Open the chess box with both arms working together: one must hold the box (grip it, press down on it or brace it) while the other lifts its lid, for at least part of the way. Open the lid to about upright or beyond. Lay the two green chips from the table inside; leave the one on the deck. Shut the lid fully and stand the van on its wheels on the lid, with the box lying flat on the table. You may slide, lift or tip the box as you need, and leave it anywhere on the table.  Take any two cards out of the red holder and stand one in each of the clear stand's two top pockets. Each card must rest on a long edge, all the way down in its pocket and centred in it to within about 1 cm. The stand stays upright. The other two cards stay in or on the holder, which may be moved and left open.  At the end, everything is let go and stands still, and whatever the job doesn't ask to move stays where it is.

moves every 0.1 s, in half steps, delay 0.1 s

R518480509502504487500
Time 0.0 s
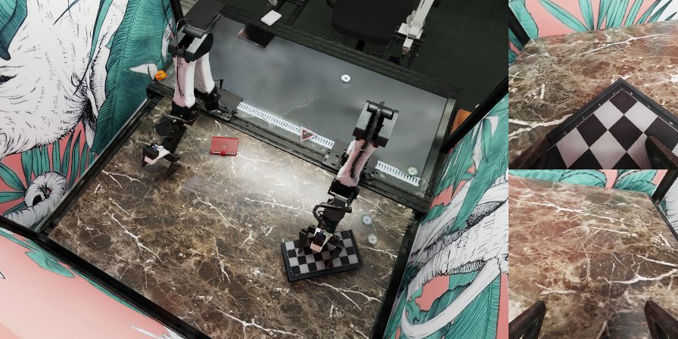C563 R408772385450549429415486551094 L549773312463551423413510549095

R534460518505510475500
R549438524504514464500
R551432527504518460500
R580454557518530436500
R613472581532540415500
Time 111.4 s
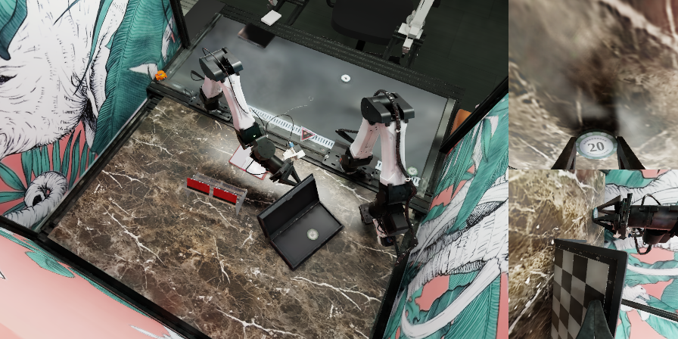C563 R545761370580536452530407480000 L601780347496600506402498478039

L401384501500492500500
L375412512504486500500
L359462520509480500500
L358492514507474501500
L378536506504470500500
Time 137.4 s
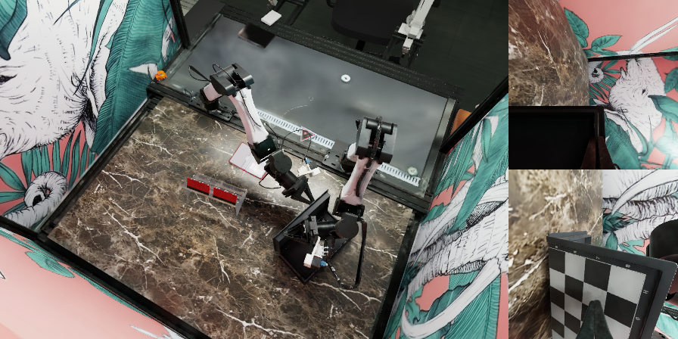C563 R555763354574537444530407478000 L527752326400507499493401508003

R505494497
hold
hold
hold
hold
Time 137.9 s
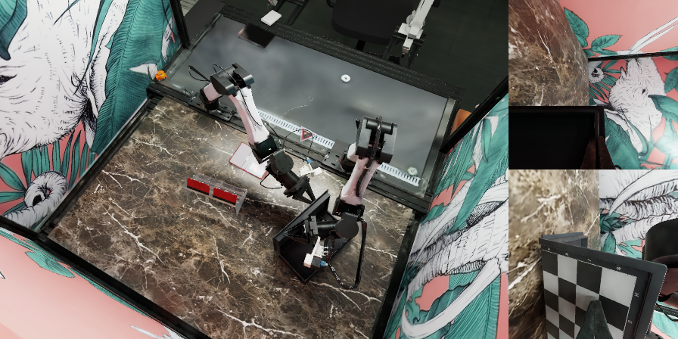C563 R556762354575536444528407478000 L527752326400507500493401508003

hold
hold
L500500500500498500540
L499498498500498500540
L501498497497498499531
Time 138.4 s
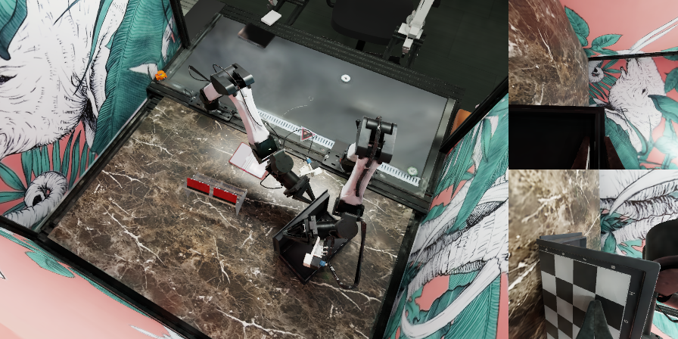C563 R556762354575537444529407477000 L526752326400508500492400506040

L503496496496498500505
L502496495494498501500
L502496495494498501500
L502496495494498501500
L502496495494498501500
L502496495494498501500
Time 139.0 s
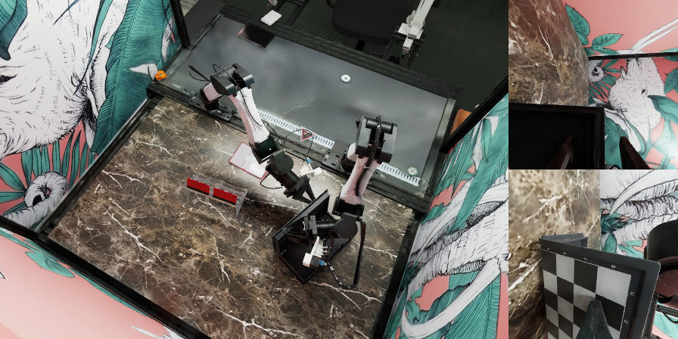C563 R556762354575537445529407477000 L526752326400508500492400506045

L502498495
L515490481492498493500
L527482470491498487500
L523478472487500475500
L517480482483502468500
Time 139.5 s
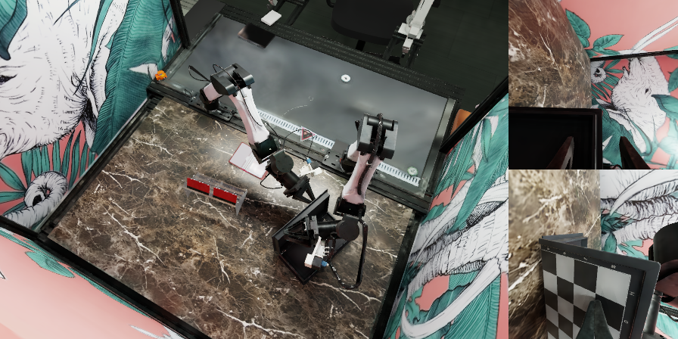C563 R556762354575537445529407477000 L529748323401512498488402514045

L509496500487504462500
L509514509491502457500
L507518514486500444500
L505512518478500433500
L502504521470502426500
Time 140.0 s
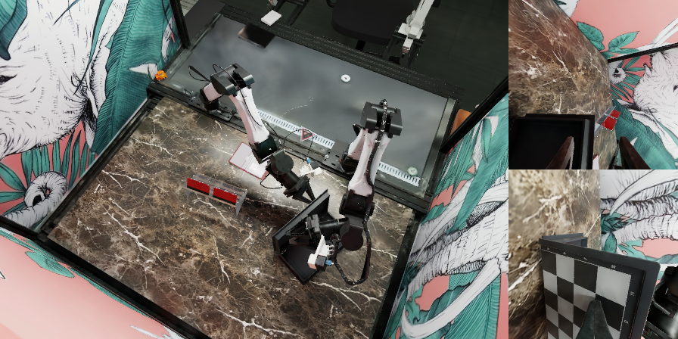C563 R556762354575537445529407477000 L529745322405532496468409528045

L507506521467500420500
L511518521467498416500
L514524522468496413500
L513526520465496412500
L516524517461494414500
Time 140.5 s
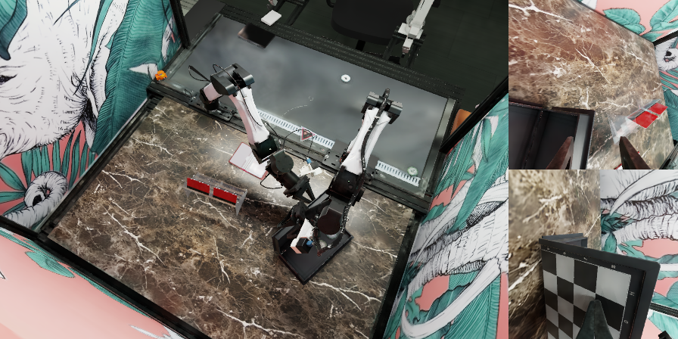C563 R556762354575537445529407477000 L524743327428568486436441549045

L515520512458492416500
L518516509455490415500
L523506497467488438500
L528504485480488458500
L533510478491486475500
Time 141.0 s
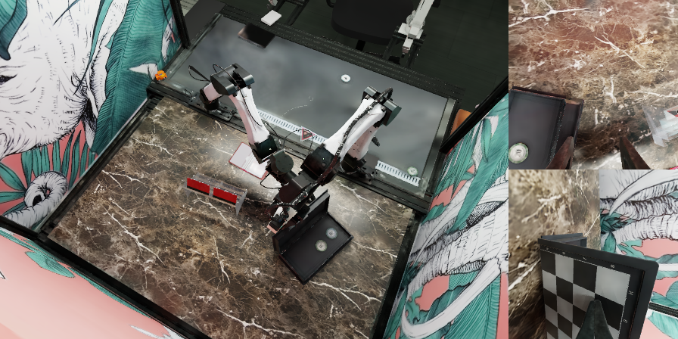C563 R556762354575536444529407477000 L520745333459586469423486562045

L526510481498488483500
L519506488501492488500
L515506490502494490500
L511504492501494493500
L506502494
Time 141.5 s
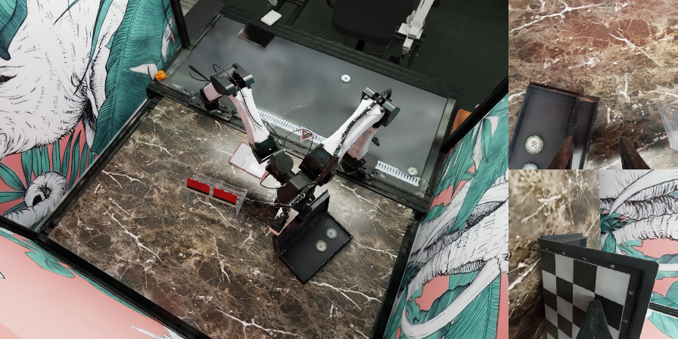C563 R556762354575536444529407477000 L523746331468588465419494559045

hold
hold
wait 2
L503518496
L505536493502500504500
L509552491
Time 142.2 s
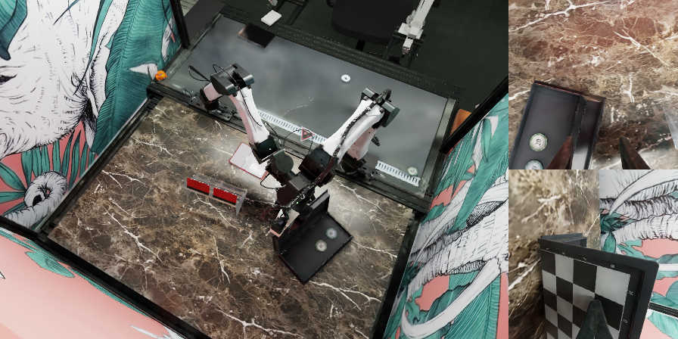C563 R556762354575536444529407478000 L524747330470588464418495558045

L509568491
L500550496
L492528498500506504500
L508508477517506520500
L531504456535506536500
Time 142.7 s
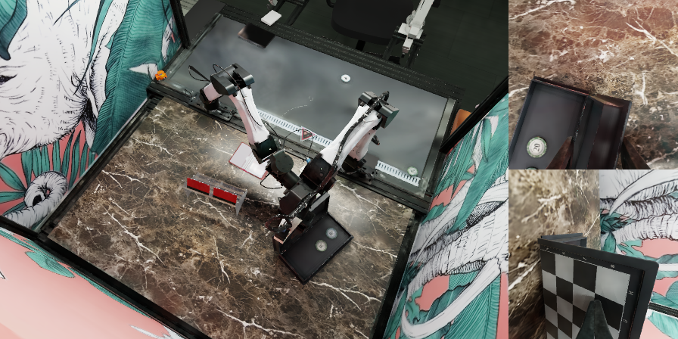C563 R556762354575536444529407478000 L527755328471589465417495556045

L550510440549504546500
L547512443555508552500
L530526464558516558500
L519532476558522562500
R468492528503502501500 L512542485559522564500
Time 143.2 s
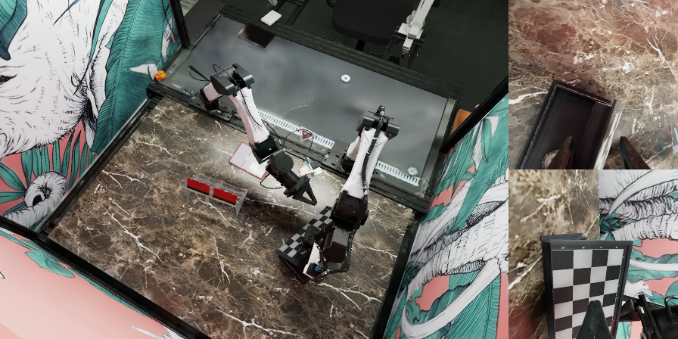C563 R556762354575536444528407478000 L542759310451586486418461542045

R434482555503504501500 L508544489557520565500
R387468573504512500500 L498544501546518557500
R363430566499518494500 L494538510538514550500
R346408547494526489500 L496514514518512534500
R343418545495528491500 L503496505501510520500
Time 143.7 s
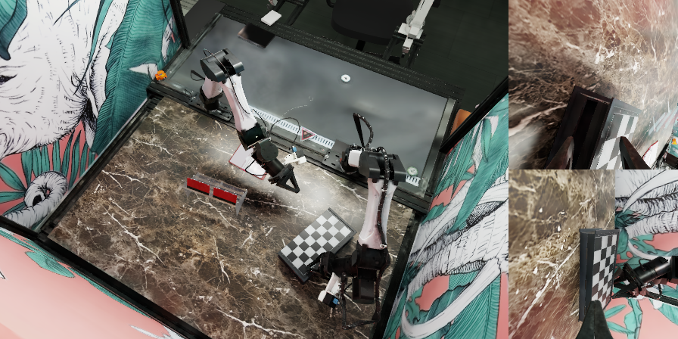C563 R539763367570542443531409471000 L549773302431571512434431528045

R347438554501526493500 L512484498490508507500
R349456562506526494500 L518486491487506500500
R348468567511524494500 L510512497491506500500
R349476573513522495500 L505540504495506503500
R352484576518520495500 L500548509499504503500
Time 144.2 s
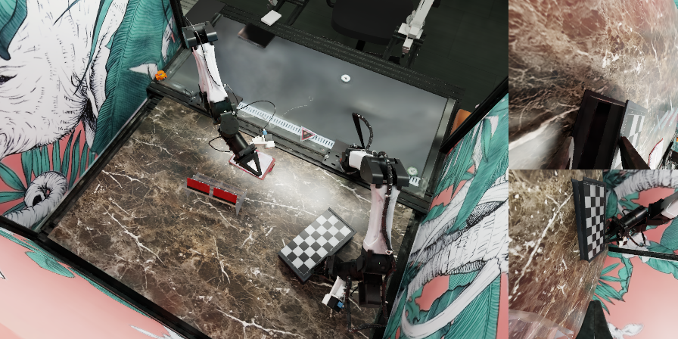C563 R506749375558537428520407469000 L552773299430571509435432533045

R357490580519518497500 L499556514
R360500586523518497500 L498544517505504504500
R363510593528518497500 L499530519505504504500
R372520600532524492500 L503476514505504504500
R377526606535526488500 L506434511505502504500
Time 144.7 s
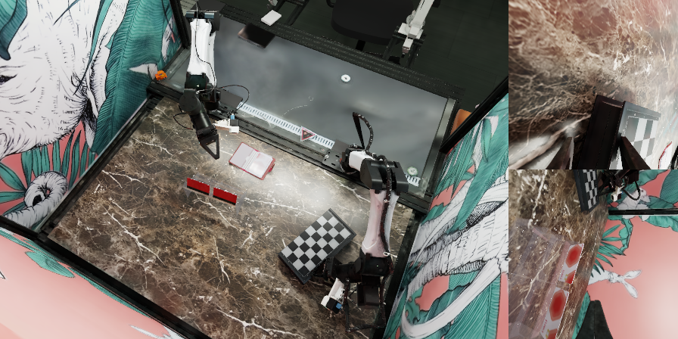C563 R472740385540537416511407464000 L552778298430571509435432535045

R383524607534534480500 L505436509505502504500
R386520606534540471500 L502450512
R391508603530544462500 L499470523505504504500
R395504601525548457500 L497476524505504504500
R398502597517548455500 L496476518
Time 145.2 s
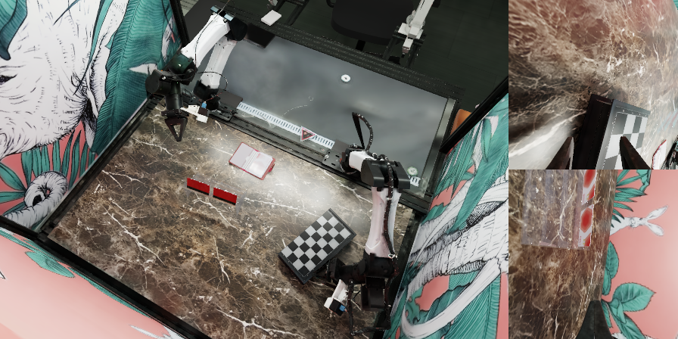C563 R438741402511547413486414451000 L554773297430571509435432534045

R400502594512548455500 L495476516
R410506600506550452500 L495476512
R417500605501554454500 L496480509
R439500620493562445500 L495488507
R457498632490568438500 L495498507
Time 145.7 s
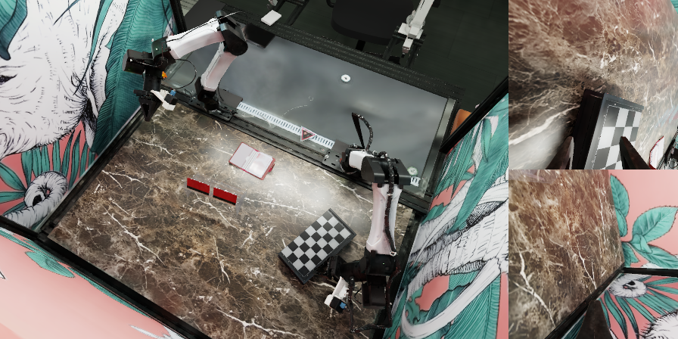C563 R408741422482554418448424461000 L554770298431571510436432536045

R476502639480574429500 L496502505
R490506639474578425500 L496504505
R497506635466576432500 L497504504
R495504632464574440500 L497506504
R497504631463570452500 L499506503
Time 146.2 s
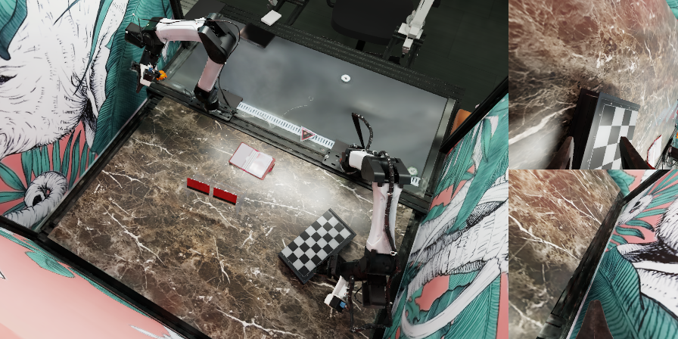C563 R392743459455560434415449512000 L553770299429570510437431535045

R497502631462568463500 L500504500
R520514627461570469500
R542524622455572472500
R570538615451576472500
R589546600444578471500
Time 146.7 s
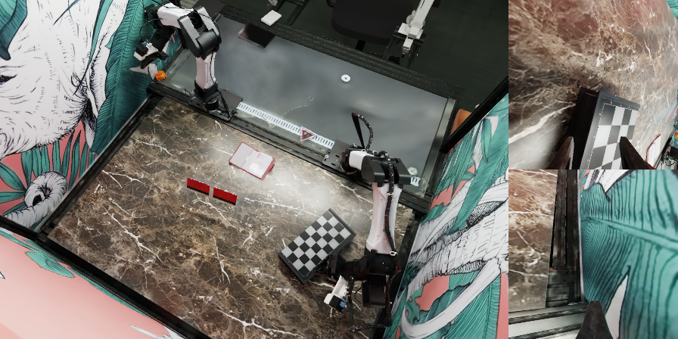C563 R391747490437561452424465555000 L553770299429570511437431535045

R604554585439578471500
R608556576435578471500
R574538533446552479500
R541518492459526486500
R512500462469508494500
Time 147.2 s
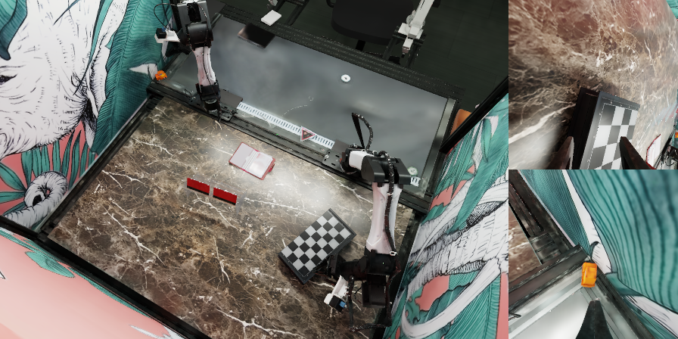C563 R407757516426562474459488590000 L553770299429570511437431535045

R505494459473504496500
R505494459473502496500
R505494459475502495500
R506494460476502497500
R505494466480502497500
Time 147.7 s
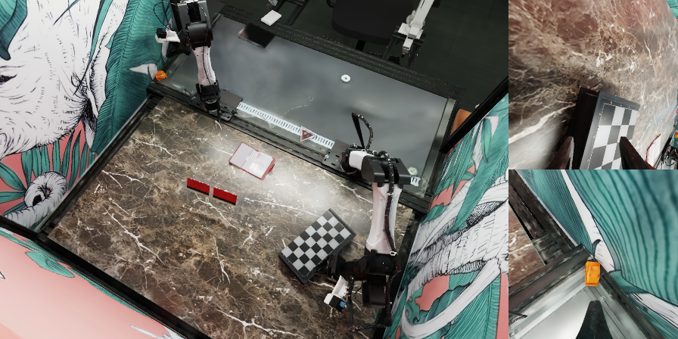C563 R408758514427562472460494591000 L553770299429570511437431535045

R503492476486502499500
R501492486491500500500
R500492491
R500494496
R497496499
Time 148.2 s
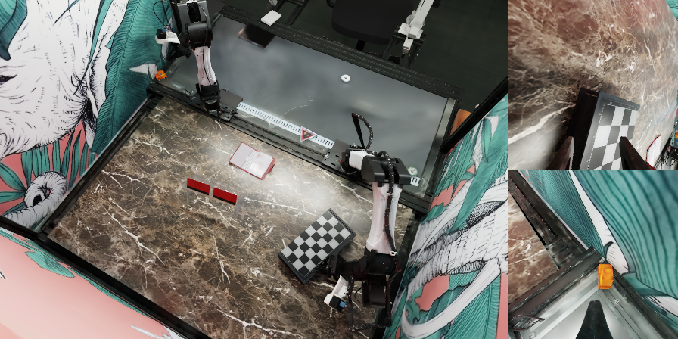C563 R409757511428561467461503592000 L553770299429570510437431535045

R497496504
R497496504
R497498504
R497498504
R497498504
hold
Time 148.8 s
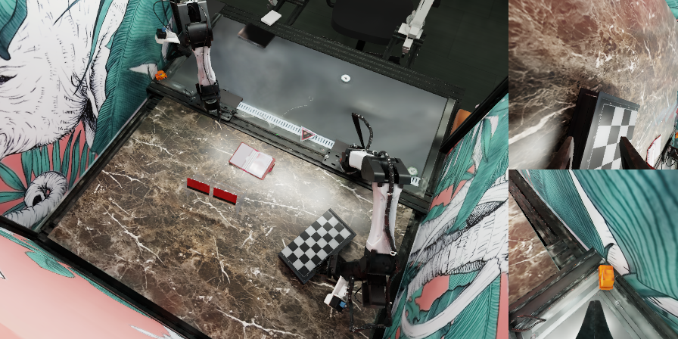C563 R408757511427560467461502592000 L553770299429570510437431535045

hold
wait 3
R494516506503500501540 L538476534505470479500
R489530508503500501540 L575450569508440460500
R485544510500502500538 L608422597509412445500
R486556507496502497515 L625394586499396437500
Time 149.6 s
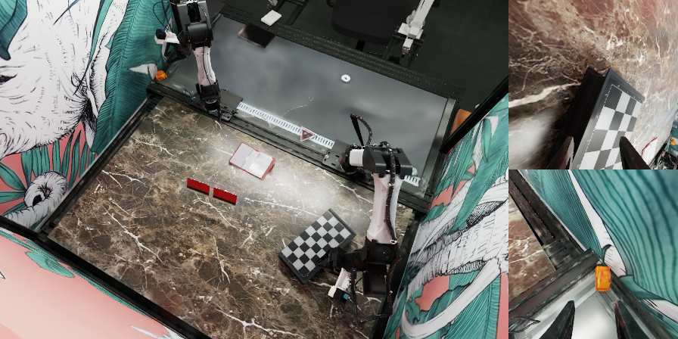C563 R407758511427560468459499591042 L558768308435576507427435520045

R483560507495504498508 L631402576493386440500
R480558506 L636428582500376444500
R477554503 L640444589500370453500
R472550503 L643446594495366457500
R470546500 L609468569497400468500
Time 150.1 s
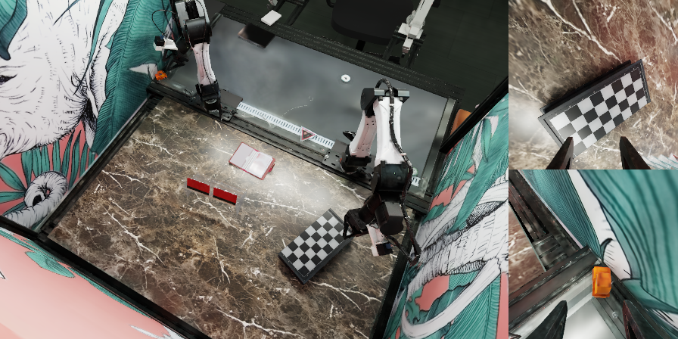C563 R403768511427560467459499591053 L578745327474591467416462462045

R469544501497506499500 L573490540499436478500
R475542500497506499500 L544512515503464485500
R478540501496506497500 L529518507505480488500
R482538500495506498500 L522514507502488490500
R483536498495506498500 L518510504500492491500
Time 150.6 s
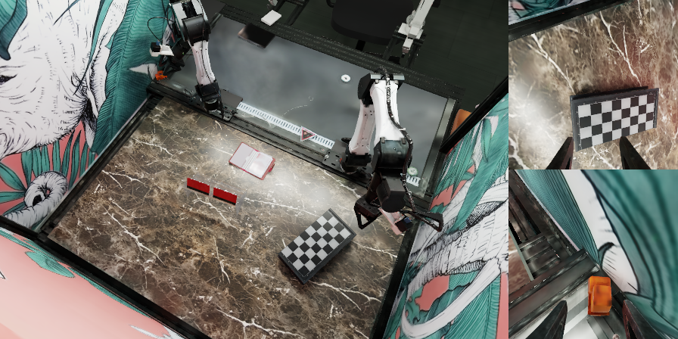C563 R398773510427561468459499591053 L585743331488592462426466442045

R485538497496506500500 L514508504500494491500
R484536495 L509500500497498495500
R482536496 L505496497
R482536496 L501494497
R487528498 L498494496
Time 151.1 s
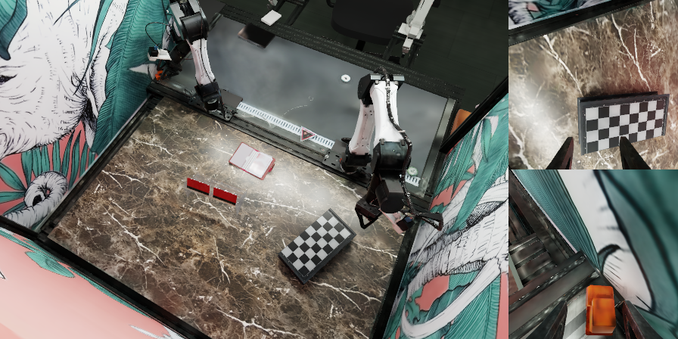C563 R395778509427560467459500591053 L587745332493593463427470439045

R494520501 L498496496
R497514504
R501512502
R502512499
R501512497
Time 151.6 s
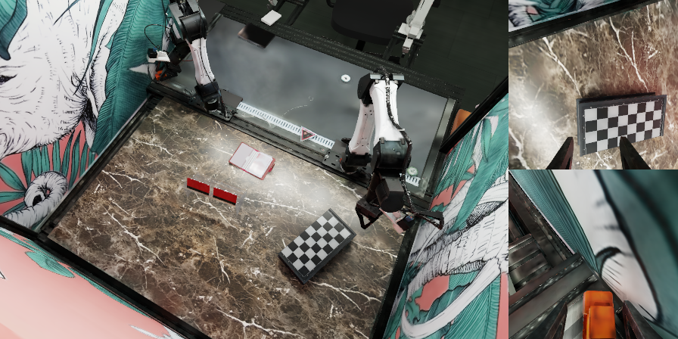C563 R394779509427560468460499592053 L587744331493592461427469439045

R503512496
R502508499
hold
hold
hold
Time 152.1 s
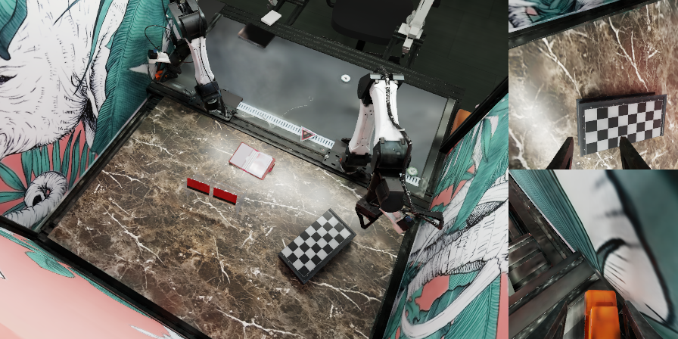C563 R394781508427560468461502592053 L587744331493592461426469440045

hold
R500498500500500500495
R500500500502498499495
R500500500502498499492
R500500500500500500492
R500500500502500499492
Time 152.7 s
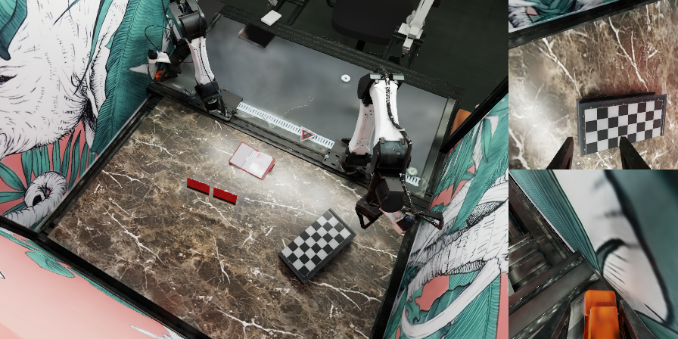C563 R394781509427560468461501592043 L587744331493592461426469440045

R500500500502500499492
R500500500500500500492
R500500500500500500492
R500500500500500500492
R500500500500500500492
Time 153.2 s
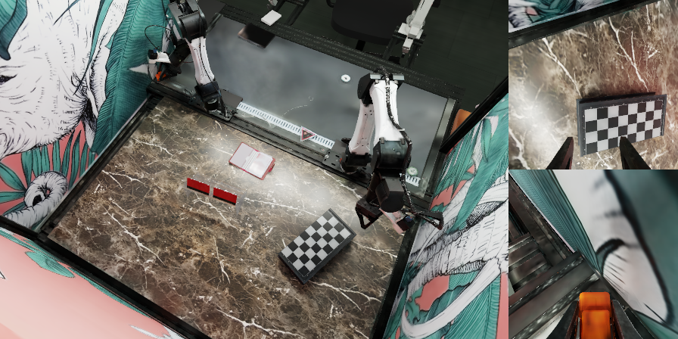C563 R394781509427560468461501592030 L587744331493592461426469440045

R500500500502500499492
R500500500500500500492
R500500500500500500492
R500500500500500500495
R500500500500500500495
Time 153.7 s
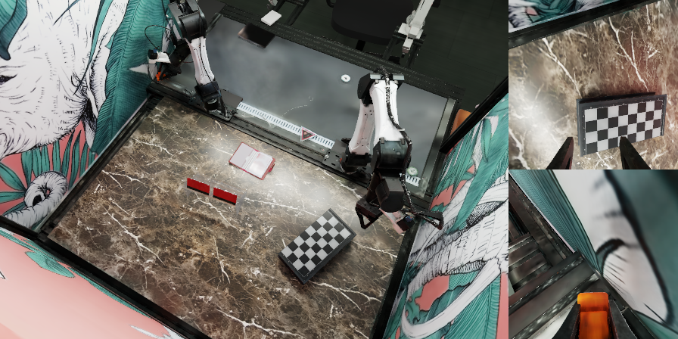C563 R394781509427560468461501592025 L587744331493592461426469440045

R500500500500500500506
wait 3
R513472502
R523444506
R525408487504490500500
R522382468508482502500
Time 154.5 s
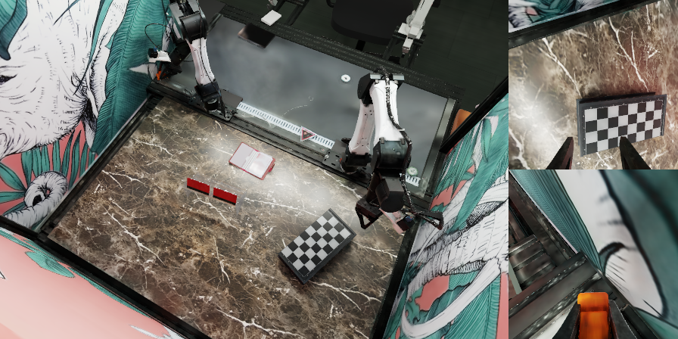C563 R395775509427560468461500592025 L587744331493592461426469440045

R512374419510468502500
R507378385509458500500
R502382363508450498500
R504384362510450497500
R516394363510450497500
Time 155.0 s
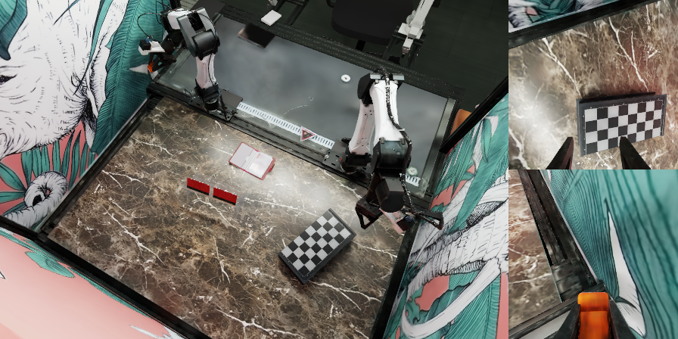C563 R394752493432560458441488580025 L587744331493592461426469440045

R527404359511448494500
R550426351508446494500
R565444350508446494500
R582464350507446492500
R585470353508446494500
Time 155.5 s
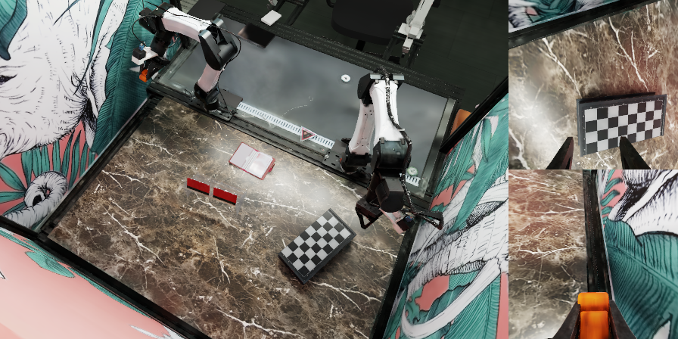C563 R400735462450562439415481549025 L587744331493592461426469440045

R588476358508448494500
R587480366507452492500
R573490398506468490500
R551498430505482493500
R533504451506494494500
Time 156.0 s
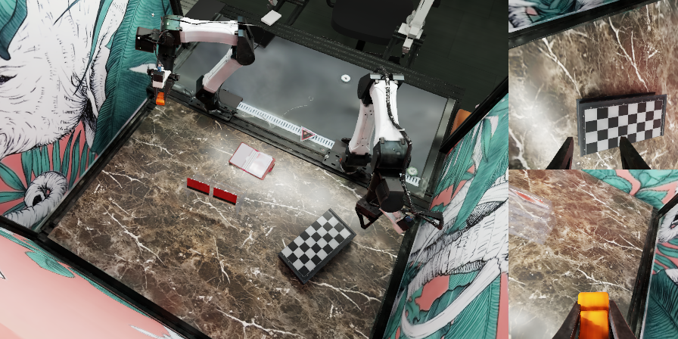C563 R423729429484564425402481505025 L587744331493592461426469440045

R528508451505494497500
R533506451504494498500
R532506454502496499500
R532506454501498502500
R530504450499498503500
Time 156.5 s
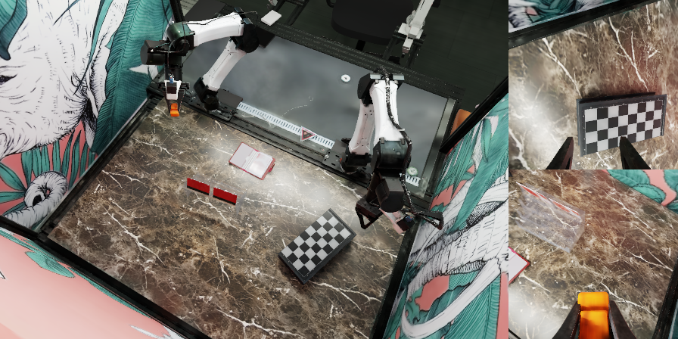C563 R435731420498566425401486491025 L587744331493592461426469440045

R551504430496494502500
R569504412494488501500
R584504394491486500500
R580500383488492499500
R579500372487498500500
